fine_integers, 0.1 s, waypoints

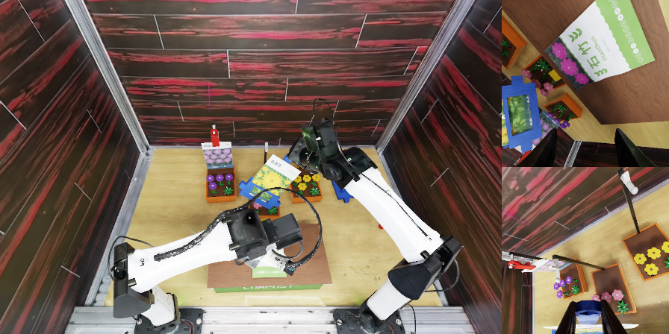R 402 -81 346, 75 24 -62, -18 -82 -54, 26. L 162 45 239, 42 -1 -91, -76 55 -35, 57. Camera -116 53 914, 63 0 -78, 0 -100 0
40243,-8133,34602,-24247,5475,-10471,2560,16163,4502,23912,-12988,24250,-2925,5735

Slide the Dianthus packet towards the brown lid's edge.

42947,-12628,38176,-23903,3199,-14252,1480,16522,-166,22356,-17133,24243,-3419,5820
